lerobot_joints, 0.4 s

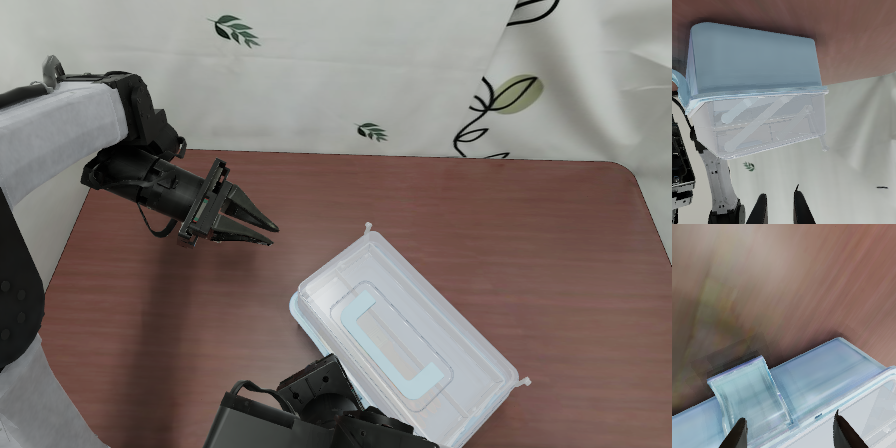R joints 76 81 50 -45 25 -49, 137 18 80, 47 11 -88, 74 50 46, 47. L joints 3 115 84 -87 61 -50, 304 99 139, -19 -88 -43, 96 -27 13, 13. Camera 74 3 573, 49 2 -87, 4 -100 0
{"right_j1.pos": 75.8, "right_j2.pos": 81.3, "right_j3.pos": 50.1, "right_j4.pos": -45.1, "right_j5.pos": 25.4, "right_j6.pos": -48.7, "right_grip.pos": 52, "left_j1.pos": 2.9, "left_j2.pos": 115.4, "left_j3.pos": 83.9, "left_j4.pos": -87.5, "left_j5.pos": 60.9, "left_j6.pos": -49.5, "left_grip.pos": 14}

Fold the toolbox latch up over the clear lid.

{"right_j1.pos": 69.3, "right_j2.pos": 90.3, "right_j3.pos": 62.1, "right_j4.pos": -58.7, "right_j5.pos": 10.0, "right_j6.pos": -61.7, "right_grip.pos": 68, "left_j1.pos": 2.9, "left_j2.pos": 115.4, "left_j3.pos": 83.9, "left_j4.pos": -87.5, "left_j5.pos": 60.9, "left_j6.pos": -49.5, "left_grip.pos": 13}
